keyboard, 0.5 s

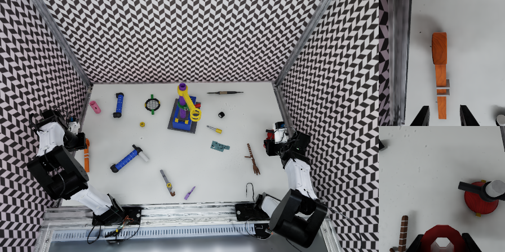R 396 840 395, -8 72 69, 99 1 10, 41. L -483 855 363, -4 99 10, 97 1 23, 35. Camera 943, 2 87 49, 100 -2 0

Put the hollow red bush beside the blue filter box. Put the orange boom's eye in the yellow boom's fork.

R> a59 f5 w3 k1 q8 x41
